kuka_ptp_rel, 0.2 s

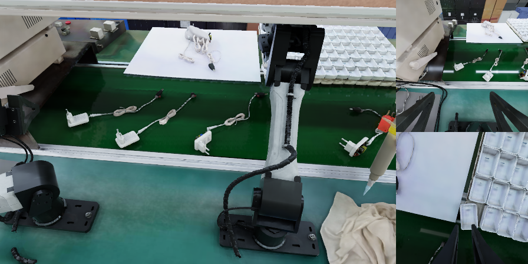R joints -5 153 154 -69 -6 -19, 588 -278 82, 38 7 -92, 25 -97 3, 22. L joints -53 9 52 -91 -43 -36, 109 285 229, 85 1 -53, 1 -100 -1, 94. Camera -227 -126 554, 68 8 -73, 11 -99 -2

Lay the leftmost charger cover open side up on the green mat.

R: PTP_REL {A1 -0.33, A2 0.07, A3 -1.61, A4 0.75, A5 -0.05, A6 -0.16}
R: GRIP(22.0)
